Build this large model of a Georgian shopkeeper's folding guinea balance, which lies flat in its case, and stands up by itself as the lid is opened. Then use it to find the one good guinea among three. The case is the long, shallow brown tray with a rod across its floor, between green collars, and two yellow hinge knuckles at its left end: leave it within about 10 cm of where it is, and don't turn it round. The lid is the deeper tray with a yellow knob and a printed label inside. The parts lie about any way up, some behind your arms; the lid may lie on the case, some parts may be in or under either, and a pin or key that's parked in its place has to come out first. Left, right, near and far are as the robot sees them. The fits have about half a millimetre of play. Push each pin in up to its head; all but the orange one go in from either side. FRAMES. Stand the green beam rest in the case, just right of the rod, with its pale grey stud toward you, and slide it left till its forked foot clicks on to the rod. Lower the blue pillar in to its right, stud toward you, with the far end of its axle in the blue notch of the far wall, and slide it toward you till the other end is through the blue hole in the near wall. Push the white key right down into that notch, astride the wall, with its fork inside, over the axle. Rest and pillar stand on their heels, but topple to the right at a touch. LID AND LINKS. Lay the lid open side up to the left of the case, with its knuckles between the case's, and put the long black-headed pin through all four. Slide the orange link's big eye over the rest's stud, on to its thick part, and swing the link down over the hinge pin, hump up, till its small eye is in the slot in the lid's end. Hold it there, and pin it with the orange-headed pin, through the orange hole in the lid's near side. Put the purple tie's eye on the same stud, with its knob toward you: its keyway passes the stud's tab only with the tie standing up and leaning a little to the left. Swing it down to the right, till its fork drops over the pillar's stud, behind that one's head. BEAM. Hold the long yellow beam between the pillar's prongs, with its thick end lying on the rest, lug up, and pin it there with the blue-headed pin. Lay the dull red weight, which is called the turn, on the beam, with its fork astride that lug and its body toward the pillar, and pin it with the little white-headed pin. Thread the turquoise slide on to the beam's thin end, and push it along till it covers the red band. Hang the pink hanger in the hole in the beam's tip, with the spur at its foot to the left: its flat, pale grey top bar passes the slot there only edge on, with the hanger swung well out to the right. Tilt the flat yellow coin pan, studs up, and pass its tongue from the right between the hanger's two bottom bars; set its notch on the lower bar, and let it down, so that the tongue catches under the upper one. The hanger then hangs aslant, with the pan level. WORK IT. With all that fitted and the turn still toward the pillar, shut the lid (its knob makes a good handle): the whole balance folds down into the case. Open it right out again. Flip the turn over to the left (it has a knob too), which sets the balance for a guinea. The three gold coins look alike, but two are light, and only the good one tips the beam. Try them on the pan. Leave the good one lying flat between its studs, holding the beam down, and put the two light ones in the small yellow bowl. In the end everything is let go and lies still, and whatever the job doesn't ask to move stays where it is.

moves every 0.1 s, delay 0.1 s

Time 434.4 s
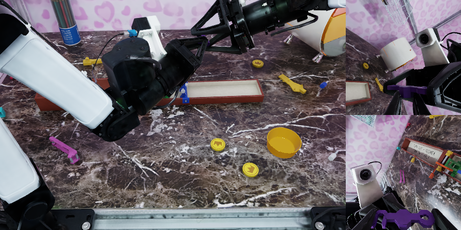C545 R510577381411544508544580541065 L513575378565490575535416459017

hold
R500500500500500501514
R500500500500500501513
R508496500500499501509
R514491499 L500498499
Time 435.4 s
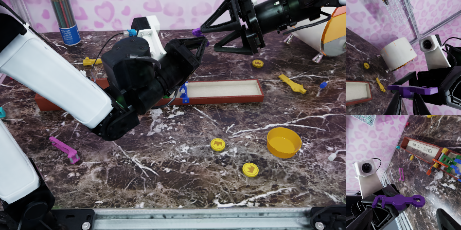C545 R516576381411544508544581540078 L513575378565490576535416459017

R508487498
R508487498
R508487499
R506487499
R503489499
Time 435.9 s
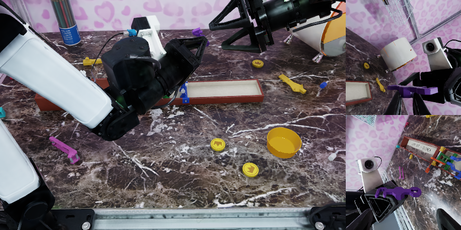C545 R519575381411544508544581540078 L513575378565490576535416459017

R501490499
R500491499
R500490500
R500490501
R500492501
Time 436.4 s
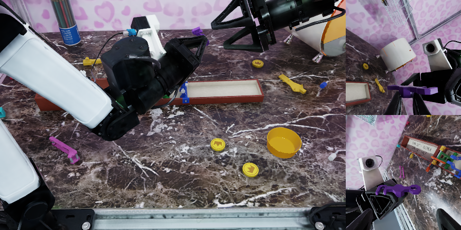C545 R519573380411544507543581541078 L513575378565489576534416459017

R500495500
hold
hold
hold
hold
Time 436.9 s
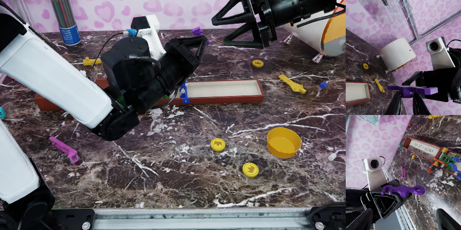C545 R519572380410543507542581541078 L513575378565489576534416459017

R499507507504498499500 L492514502496499502500
R498514513507495499500 L485528504491499505500
R496521519509492499500 L479540506487499507500
R495529522510490499500 L477546508485499509500
R495532521511489499500 L480550506483500510500
R495531519513489500500 L481553505482501510500
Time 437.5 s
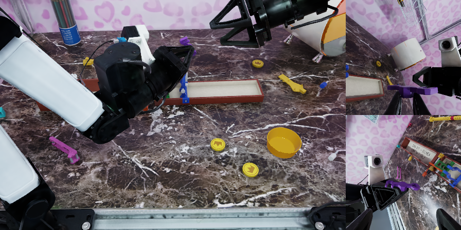C545 R519578386410544504539576552078 L505585381562502579541414470017

R496521513510491500500 L488540502486502508500
R496521513511491501500 L488541501486502508500
R496522515511491501500 L486544501485502509500
R496528518511490500500 L481551503483501510500
R495533519511489500500 L479557504481501511500
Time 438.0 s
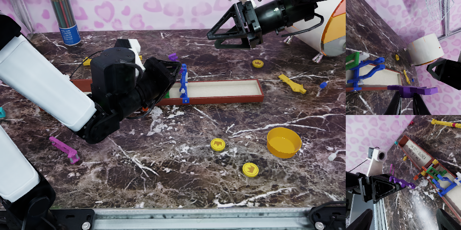C545 R518585392410543500532567566078 L498596384560518578548414483017

R495533518512488500500 L480560503480501511500
R496533516511488500500 L479562501480502512500
R496537518513487499500 L486548497484502509500
R496542520514485499500 L493533495489503506500
R496547521515484499500 L499521493493503504500
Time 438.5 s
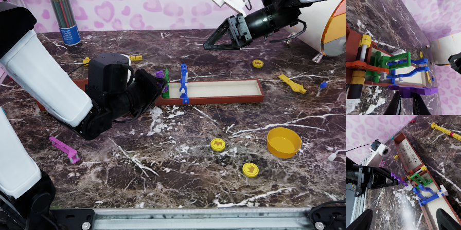C545 R516594401410544495522553582078 L491610386556535575555417498017

R496549520515483499500 L499518494494503503500
R498538509509488499500 L498518495495502504500
R498535507508488499500 L497518496495501504500
R499532506507489499500 L497515496496501504500
R498533510507489499500 L498509498497501502500
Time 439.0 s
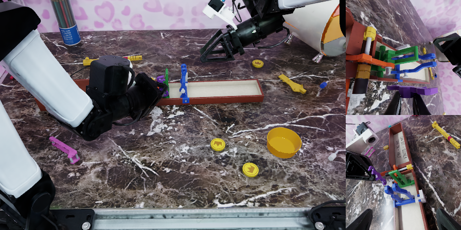C545 R514605410412546490507534594078 L491613385557539572557418500017

R500532502502492498500 L499504499
R501531498500494498500
R501528498499494498500
R500527501500495498500
R501528501498495497500
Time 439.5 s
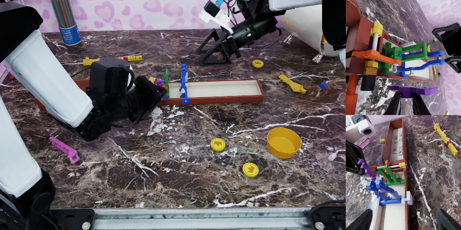C545 R513610415412547488499523597078 L491614385557541571558418500017

R502529497497496497500
R502528498496497497500
R502528497496497496500
R502528498496497496500
R503526497495498496500
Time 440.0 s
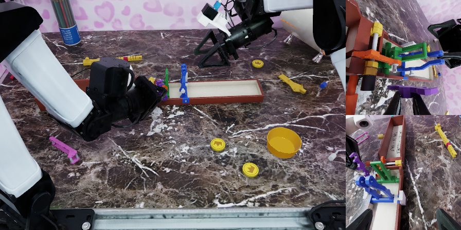C545 R512612417413547486494518598078 L491614385557541571558418500017

R504525494494499496500
R504524493493500496500
R504523493493500496500
R503523493492500496500
R503523493492501496500
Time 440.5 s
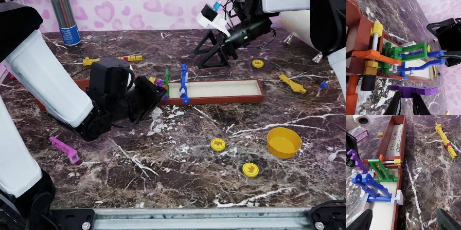C545 R512614417413547485492517598078 L491614384557541571558418500017

R503520494493501496500
R503513495495501497500
R502507496496500498500
R501505497497500499500
R501503498
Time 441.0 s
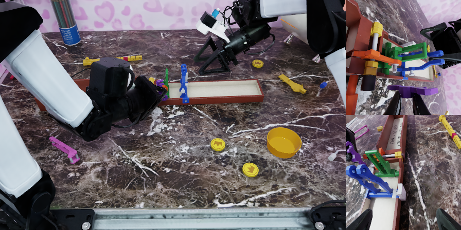C545 R513619415415549482493523597078 L491614384557541571558418500017

hold
R500498501
R500498501
R499498501
R499498501
R499498501
R499498501
R499498501
R499498501
R499498501
R499498501 L500500503
R499498501 L499500505500501500500
R500498501 L499500508499502500500
L500498510500503499500
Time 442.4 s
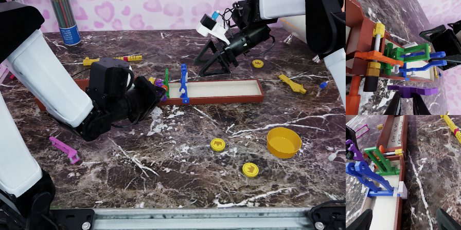C545 R513619415415549482493523597078 L490615385557542571558418502017

L503496510500504499500
L504497509500505500500
L505496506500505500500
L505498504500504500500
L504500502
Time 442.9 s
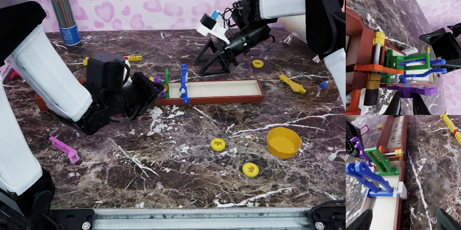C545 R513619415415549482493523597078 L490614388559540570556417500017

L504501501
L503499502
L503497502
L502498502
hold
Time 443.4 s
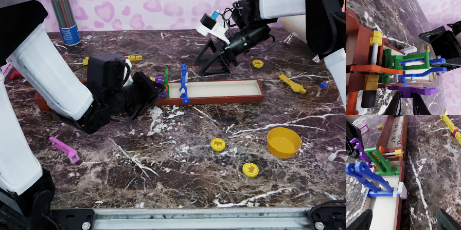C545 R513619415415549482493523597078 L491614388560541569556417499017

hold
hold
hold
hold
hold
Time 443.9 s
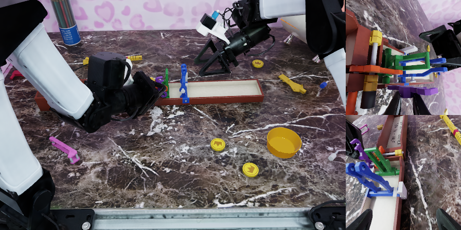C545 R513619415415549482493523597078 L490615388560541568557418499017

hold
L500499501
L500499502500501500500
L500499503
L500500503
L501501502
L501502502
L500502503
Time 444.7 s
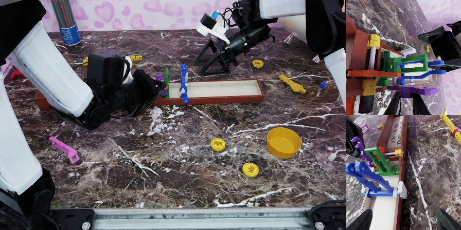C545 R513619415415549482493523597078 L491614390561541568557418499017

L500501504
L500501503
hold
hold
hold
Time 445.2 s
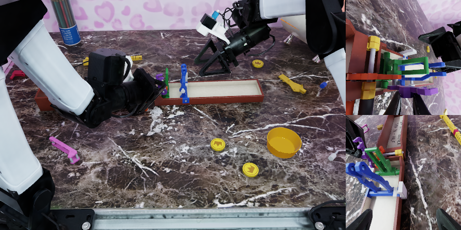C545 R513619415415549482493523597078 L491614390561542567557418499017

L500501502
L500500503500501500500
L499500503500502500500
L500499503
L500500503
L500500504
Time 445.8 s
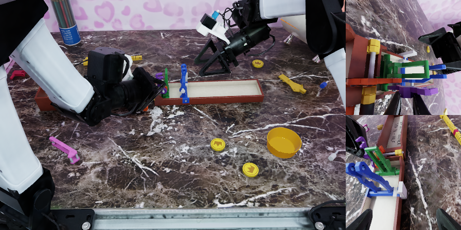C545 R513619415415549482493523597078 L490614392562542566557418498017

L500500502
hold
hold
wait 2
L501500500500501504500
L503499499500501506500
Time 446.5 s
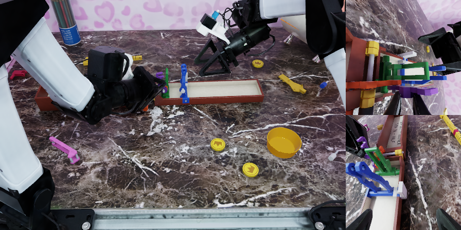C545 R513619415415549482493523597078 L491615392563542566557418498017

L503499499501500509500
L502499498501499510500
L501499499501498511500
L501499498501498511500
L501499498501499512500
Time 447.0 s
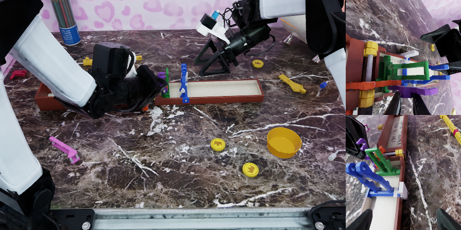C545 R513619415415549482493523597078 L491615392558548566565424497017

L501499498501499512500
L501499498500499512500
L501499498500499511500
L501499498500499511500
L501499498500499511500
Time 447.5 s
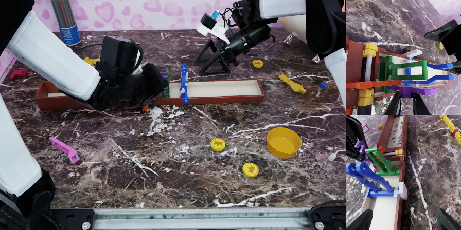C545 R513619415415549482493523597078 L492615392552555566574433497017

L501499498500499512500
L501499498500499512500
L500500498500499512500
L500500497500499511500
L500500497500499511500
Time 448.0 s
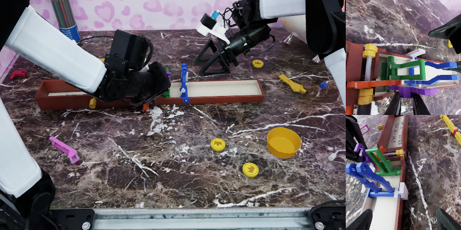C545 R513619415415549482493523597078 L493615393544561566582444497017

L500500497500499512500
L500501497500499512500
L500501497500499512500
L500502497500499512500
L500502498500499512500
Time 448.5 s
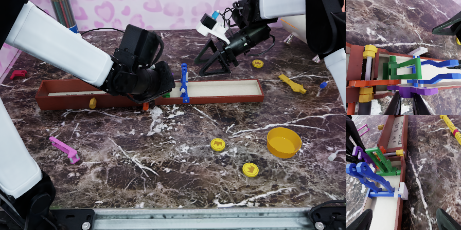C545 R513619415415549482493523597078 L494615392536566565589454497017

L500502498500499512500
L500502498500499512500
L499502498500499512500
L499502498500499512500
L499502498500499512500
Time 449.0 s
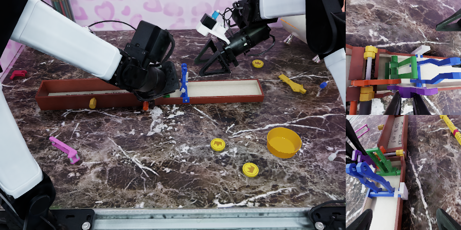C545 R513619415415549482493523597078 L494615392528571565594466497017

L499502498501499512500
L499502498501498512500
L499502498501498513500
L499502498500498513500
L499502498500499513500
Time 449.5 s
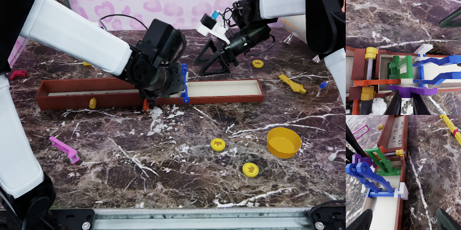C545 R513619415415549482493523597078 L495616392518573565598478497017

L499502497500499512500
L499502497500499512500
L498502497500499512500
L499503497500499513500
L498502497501499510500
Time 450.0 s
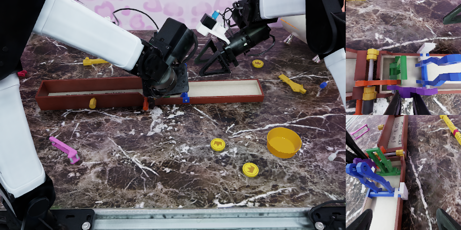C545 R513619415415549482493523597078 L496616393509576565599490497017

L498502496501499507500
L497501497501499505500
L497501497501499504500
L498501497500499504500
L498501497500499503500
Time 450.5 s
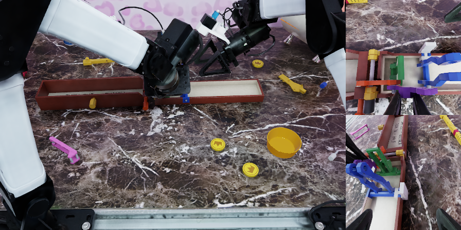C545 R513619415415549482493523597078 L496616392507575565600494497017

L498501497
L498501498
L498501499
L498501499
L498501499
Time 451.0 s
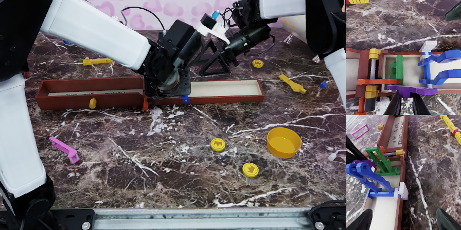C545 R513619415415549482493523597078 L496617392505575566600496497017

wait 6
L499501499500500503500
L499501499500500505500
L500501499500500506500
L500501500500500507500
L500501500500500506500
L499501500499500504500
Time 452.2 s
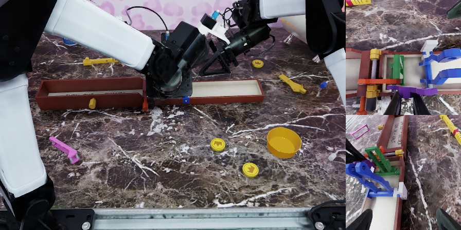C545 R513619415415549482493523597078 L496617392500575566600501498017

hold
hold
hold
hold
hold
